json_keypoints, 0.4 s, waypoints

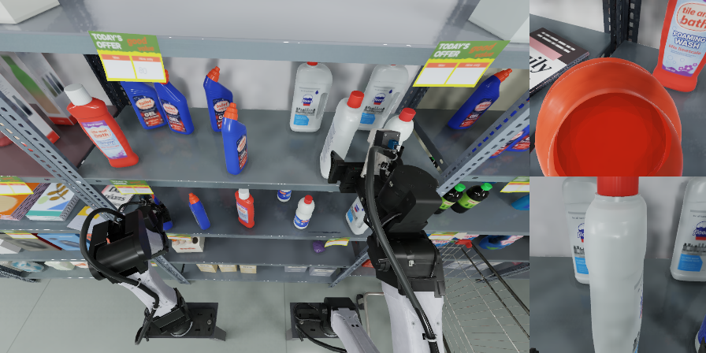R 281 -225 548, 99 2 -10, 2 -100 0, 92. L 385 415 136, 85 38 -37, 41 -91 1, 40. Camera -70 -11 898, 63 -2 -78, 0 -100 2
{"right": {"points": [161.8, -227.7, 559.3, 279.9, -169.1, 547.8, 282.5, -280.7, 547.4]}, "left": {"points": [283.0, 369.8, 180.6, 397.1, 387.6, 136.5, 372.8, 442.2, 136.1]}}

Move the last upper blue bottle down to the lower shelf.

{"right": {"points": [161.6, -227.4, 560.7, 279.8, -169.0, 548.8, 282.1, -280.7, 548.5]}, "left": {"points": [289.8, 371.1, 179.7, 395.2, 410.2, 136.5, 386.6, 428.3, 136.5]}}
